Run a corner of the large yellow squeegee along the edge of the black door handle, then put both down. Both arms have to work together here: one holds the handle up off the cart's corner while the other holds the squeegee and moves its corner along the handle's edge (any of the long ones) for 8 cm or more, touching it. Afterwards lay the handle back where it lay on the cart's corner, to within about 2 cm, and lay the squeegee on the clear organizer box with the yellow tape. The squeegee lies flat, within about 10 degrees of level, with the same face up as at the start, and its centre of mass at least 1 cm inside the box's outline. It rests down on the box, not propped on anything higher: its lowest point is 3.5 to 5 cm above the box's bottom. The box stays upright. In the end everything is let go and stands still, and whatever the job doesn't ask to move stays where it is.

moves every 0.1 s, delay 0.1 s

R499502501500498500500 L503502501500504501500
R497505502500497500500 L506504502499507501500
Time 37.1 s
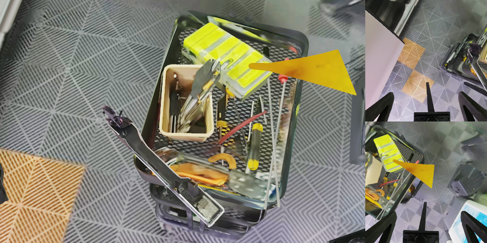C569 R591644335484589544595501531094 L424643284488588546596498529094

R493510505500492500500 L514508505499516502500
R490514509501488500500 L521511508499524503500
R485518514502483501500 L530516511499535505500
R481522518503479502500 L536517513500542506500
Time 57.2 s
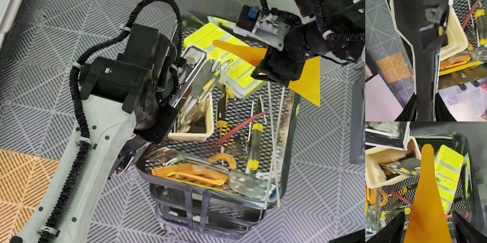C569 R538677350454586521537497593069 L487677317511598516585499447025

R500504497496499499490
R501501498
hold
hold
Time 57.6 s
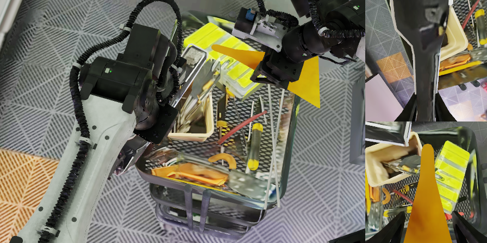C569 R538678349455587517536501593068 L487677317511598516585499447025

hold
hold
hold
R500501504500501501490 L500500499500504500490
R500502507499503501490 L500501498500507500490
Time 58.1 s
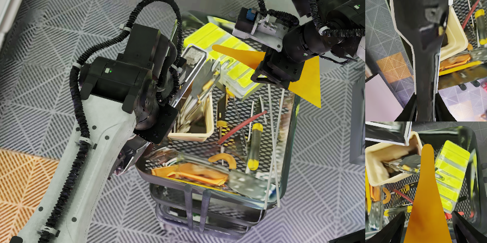C569 R538678349455587517536501593068 L487677317511598516585499447025

R499505515498507501490 L499503496500516500490
R498507521498511502490 L500505494500524500490
R497510528496515503490 L499507491500533500490
R497510534496519503490 L497510489499538500490
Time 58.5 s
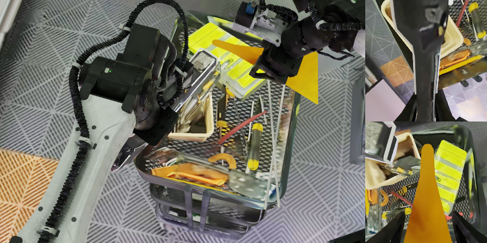C569 R538680352455588517541503591068 L488677317513598515575500434025

R496509541497521504490 L496513486499542501490
R496509543498522504490 L497513485499545500490
R496509542499522504490 L498514483498546500490
R497510542500522503490 L498514483498547500490
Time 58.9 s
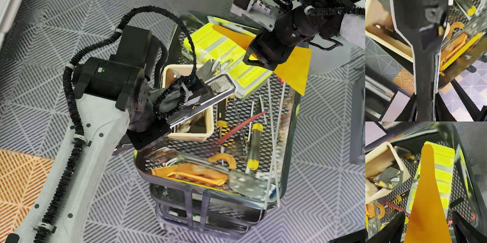C569 R537683361456588518555511583068 L487679315517598511544502410025

R497512536501520502490 L498517481496546500490
R497514531501517502490 L498520480495546501490
R498516522502513501490 L498522479495545501490
R497518517503510501490 L497522479495544500490
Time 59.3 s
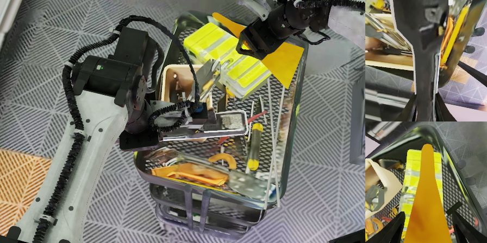C569 R535688369457588520566515573068 L487682313519598505502504400025

R497519513505508500490 L497522478494542500490
R498525508504506500490 L496524477493542500490
R499528505503505499490 L496526477492539501490
R499524506503504499490 L495527476492537501490
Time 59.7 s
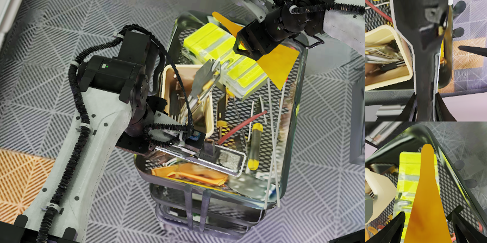C569 R535693370457587523569516570068 L487686312518598499461506408025

R498521508504504499490 L496528477492530501490
R499521507503504499490 L496529478492524501490
R499522506502504498490 L497528482493515501490
R500521505502503498490 L497527486495509500490
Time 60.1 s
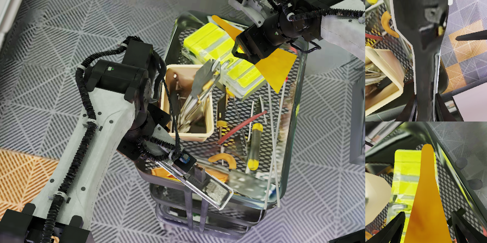C569 R535696371456587524570515570068 L486691309516598492439503421025

R500518504502503498490 L497522489495505500490
R500516503502503498490 L498518490495503501490
R500514503502503498490 L499512491496502501490
R500513503502503498490 L498511489495501501490
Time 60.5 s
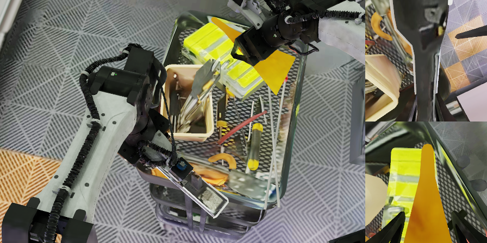C569 R534698371457587524570515570068 L486696308516598490433503426025

R501513502502503498490 L497510487494500501490
R501513502502503498490 L496510486494500501490
R501513502501503498490 L497509486494500501490
R500509502501503498490 L497509486494500501490
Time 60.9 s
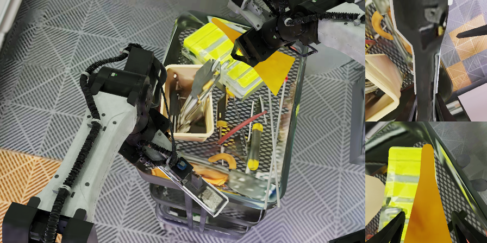C569 R535700371457587525570515569068 L486697308516598491433504426025

R498505503 L498506489495500501490
R498502501 L498503492496500501490
R499503499 L499501494497500500490
R501503499 L499501494497500500490
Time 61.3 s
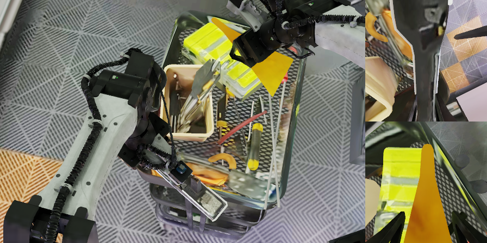C569 R534701372458587528572513568068 L486698307516598489433502426025

R501503498 L499501494497500500490
R501503498 L499501495
R501503498 L499500496
R501502498 L500500497
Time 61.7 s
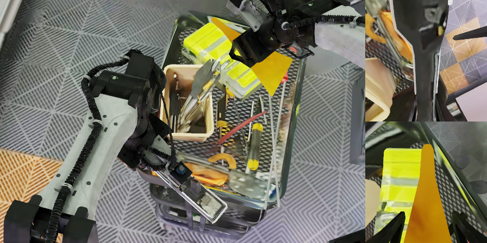C569 R534701373458586528572513568068 L485699306515598487433501426025

R501502498
R501502498
R501502498
R501502498
R501502498499500500527 L500500500500500500531
